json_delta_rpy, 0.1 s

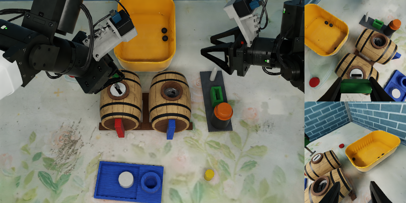R 438 -123 173, 40 84 -35, 83 -50 -23, 48. L 364 85 196, 34 -51 -79, -83 -56 0, 44. Camera 11 4 730, 46 0 -89, 0 -100 0

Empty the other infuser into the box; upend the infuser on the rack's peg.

{"left": {"grip": 0.00}}
